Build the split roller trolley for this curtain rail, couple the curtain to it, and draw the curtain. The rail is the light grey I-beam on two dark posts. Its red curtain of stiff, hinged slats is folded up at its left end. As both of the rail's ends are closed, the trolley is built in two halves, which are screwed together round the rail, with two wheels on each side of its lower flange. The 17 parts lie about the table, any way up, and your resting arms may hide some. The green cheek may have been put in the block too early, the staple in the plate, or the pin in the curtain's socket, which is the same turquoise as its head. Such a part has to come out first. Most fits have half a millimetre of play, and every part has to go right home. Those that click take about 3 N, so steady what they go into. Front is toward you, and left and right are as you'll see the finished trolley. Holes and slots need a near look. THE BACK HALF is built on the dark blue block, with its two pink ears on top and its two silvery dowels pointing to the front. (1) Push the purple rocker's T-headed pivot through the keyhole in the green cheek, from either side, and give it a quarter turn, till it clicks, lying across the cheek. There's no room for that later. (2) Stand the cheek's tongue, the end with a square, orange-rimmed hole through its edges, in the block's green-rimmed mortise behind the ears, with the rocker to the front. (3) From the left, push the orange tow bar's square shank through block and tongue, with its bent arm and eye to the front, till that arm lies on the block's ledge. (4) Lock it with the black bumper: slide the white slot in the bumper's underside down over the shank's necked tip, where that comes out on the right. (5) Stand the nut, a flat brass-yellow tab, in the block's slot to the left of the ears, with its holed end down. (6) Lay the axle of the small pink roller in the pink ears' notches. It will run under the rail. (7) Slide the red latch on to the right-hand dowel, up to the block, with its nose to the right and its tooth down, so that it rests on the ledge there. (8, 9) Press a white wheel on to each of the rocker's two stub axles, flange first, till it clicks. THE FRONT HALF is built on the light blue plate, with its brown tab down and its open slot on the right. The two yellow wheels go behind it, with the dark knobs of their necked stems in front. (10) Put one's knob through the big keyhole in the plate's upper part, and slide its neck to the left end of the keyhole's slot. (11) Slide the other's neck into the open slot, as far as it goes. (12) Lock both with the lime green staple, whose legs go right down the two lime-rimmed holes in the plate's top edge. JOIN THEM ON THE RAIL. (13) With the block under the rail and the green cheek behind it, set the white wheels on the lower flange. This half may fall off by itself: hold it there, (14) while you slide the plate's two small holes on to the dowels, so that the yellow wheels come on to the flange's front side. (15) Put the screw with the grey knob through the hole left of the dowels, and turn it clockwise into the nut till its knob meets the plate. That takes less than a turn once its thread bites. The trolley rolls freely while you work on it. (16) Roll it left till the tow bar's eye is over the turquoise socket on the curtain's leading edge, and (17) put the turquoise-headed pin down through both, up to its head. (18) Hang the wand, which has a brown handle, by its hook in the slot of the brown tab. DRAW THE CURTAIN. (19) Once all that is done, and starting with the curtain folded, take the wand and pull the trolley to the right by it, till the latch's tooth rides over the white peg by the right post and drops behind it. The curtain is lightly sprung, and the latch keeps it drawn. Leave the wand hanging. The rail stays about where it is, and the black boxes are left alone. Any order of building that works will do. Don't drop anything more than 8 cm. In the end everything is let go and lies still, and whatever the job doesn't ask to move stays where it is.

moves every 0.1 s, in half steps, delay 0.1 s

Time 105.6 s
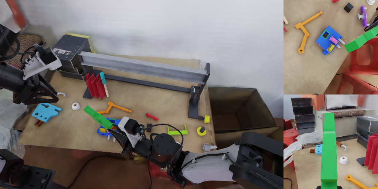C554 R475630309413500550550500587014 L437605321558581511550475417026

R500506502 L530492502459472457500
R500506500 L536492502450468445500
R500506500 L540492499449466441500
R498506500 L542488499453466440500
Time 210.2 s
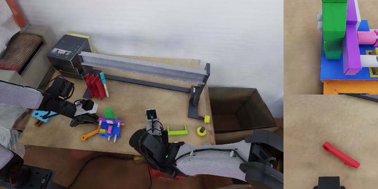C554 R508659325484555582597495522020 L455664332580559491488501401015

R403426506513392512490
R399432502513390512490
R398442493510390513490
R397450485510388515490
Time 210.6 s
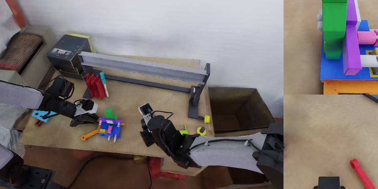C554 R502658328451559565578495563019 L455664332580559491488501401015

R395458483508388517490
R395470485506388519490
R406484480502392516490
R420494476500396516490
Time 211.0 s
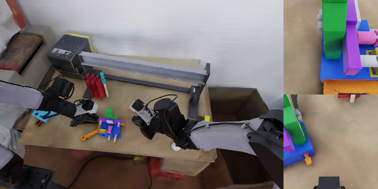C554 R491658330425556535542498591019 L455664332580559491488501401015

R436492480500424516490
R449490486502450514490
R462488483501472512490
R467486490501482510490
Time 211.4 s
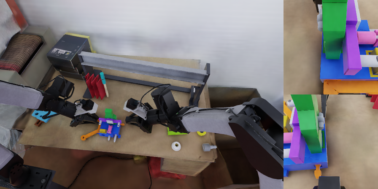C554 R486661330417554514517501599019 L455664332580559491488501401015

R469480492503486510490
R470476496503488510490
R472474497503490510490
R472472497503490510490
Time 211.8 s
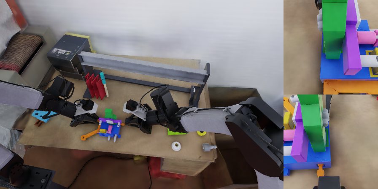C554 R486662330417554513516501599019 L455664332580559491488501401015

R472472497503490510490
R474472499503490510490
R476476497503492508490
R485486494501494506490
R489496493
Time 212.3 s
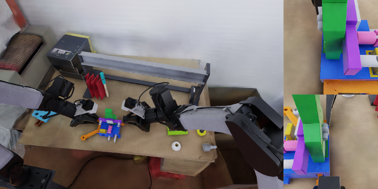C554 R483659330415551511513501599019 L455664332580559491488501401015

R495498495
R496498500
R498494504
R498494504
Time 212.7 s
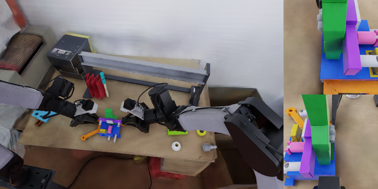C554 R483659330414551510512501599019 L455664332580559491488501401015

R498494504
R498494504
R500496504
R500496502
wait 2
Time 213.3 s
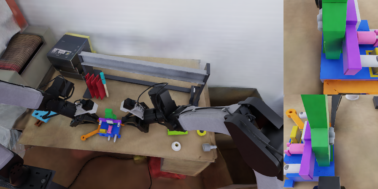C554 R483659330414550510512500599019 L455664332580559491488501401015

hold
R498500498
R495498493502500502490
R497502492
R499506490
R505510491
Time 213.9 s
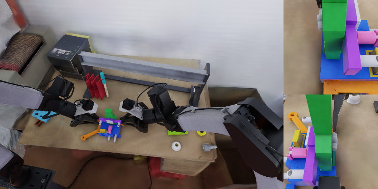C554 R481657329413548510511498599019 L455664332580559491488501401015

R509514491
R509516491494502497490
R509514491494502497490
R509516491494502497490
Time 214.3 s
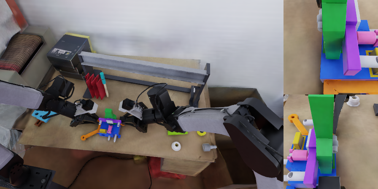C554 R481658329413548510511498599019 L455664332580559491488501401015

R509514493
R507508495
hold
hold
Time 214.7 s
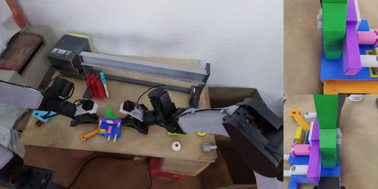C554 R482659328413549510512500599020 L455664332580559491488501401015

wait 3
R501506504
R503512506
R503512506
R503512504
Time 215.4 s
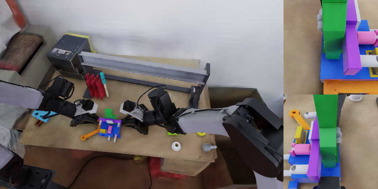C554 R482659328413549510512500599020 L455664332580559491488501401015

R500516504
R494520503
R492522503
R488522501
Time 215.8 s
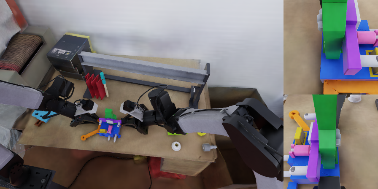C554 R482660328413549510512500599020 L455664332580559491488501401015

R488516502
R489510505
R493510505
R497510506
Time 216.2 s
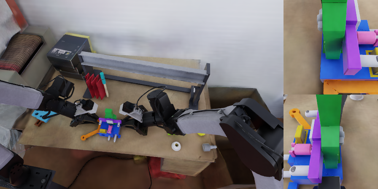C554 R481661328413549510511500599020 L455664332580559491488501401015

R497510506
R497510506
R497510506
R497510506
R497510506
R497510506
R498508504
R500506502
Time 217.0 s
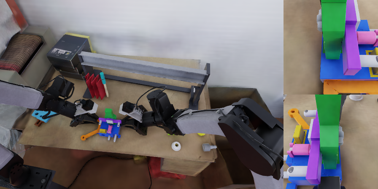C554 R481661328413548510512500599020 L455665332580559491488501401015

R500506502
R500506500
R500506500
hold
